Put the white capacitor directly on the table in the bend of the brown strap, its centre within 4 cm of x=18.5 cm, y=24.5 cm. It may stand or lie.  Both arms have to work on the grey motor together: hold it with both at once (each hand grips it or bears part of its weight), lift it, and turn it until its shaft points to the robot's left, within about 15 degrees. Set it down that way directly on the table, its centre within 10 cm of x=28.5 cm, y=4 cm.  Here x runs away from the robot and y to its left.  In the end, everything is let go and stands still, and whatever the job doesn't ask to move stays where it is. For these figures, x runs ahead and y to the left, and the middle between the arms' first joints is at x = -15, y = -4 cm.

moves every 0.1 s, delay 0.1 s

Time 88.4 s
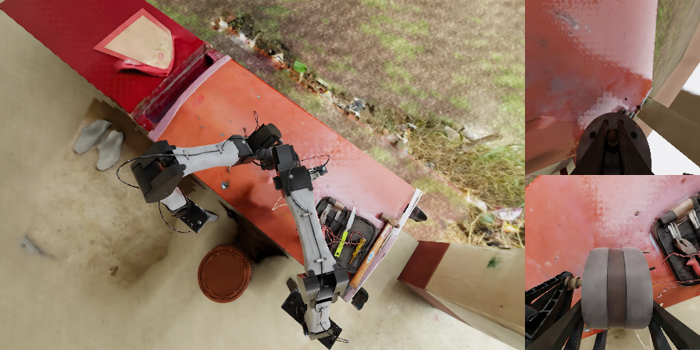C575 R529693292522596520539510408075 L525703314568573498571434524015

R498498500 L501499497
R498499500 L501500497
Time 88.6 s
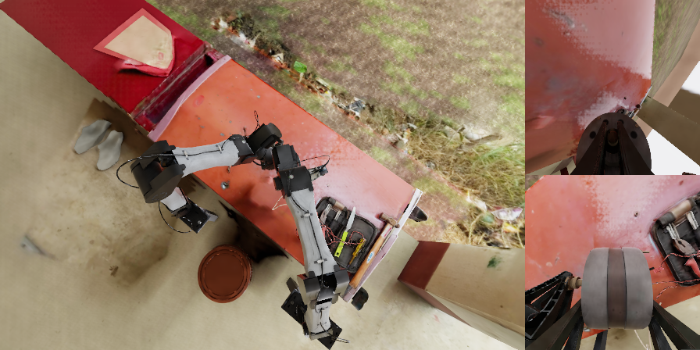C575 R529693292522595520538511408075 L526702314569572497571433523015

R497499500 L500501498
R497499500 L500501498
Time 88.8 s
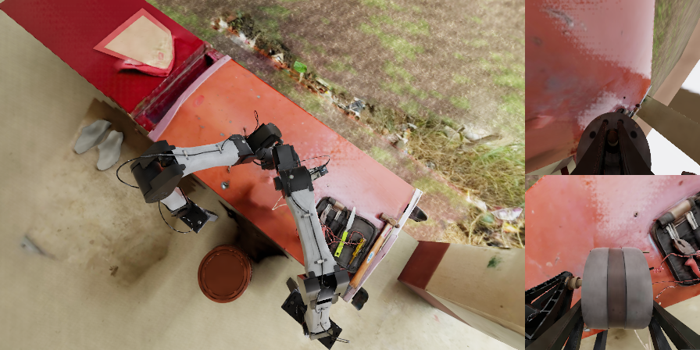C575 R529693292522595520538511408075 L526702314569572497571433523015

R497500500 L500501498
R498500501 L500502498
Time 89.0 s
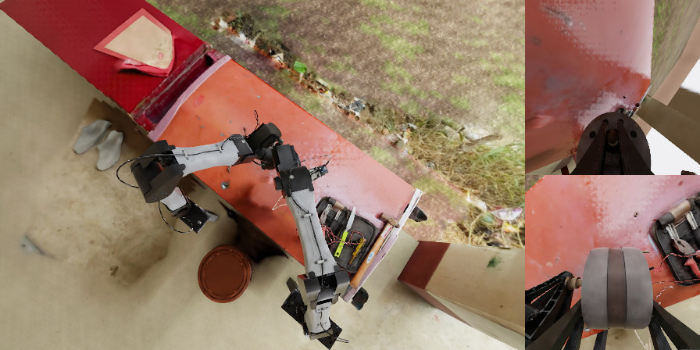C575 R529692292522595520538511408075 L526702314570572496570433523015

R498500500 L500502498
R498500500 L500502498
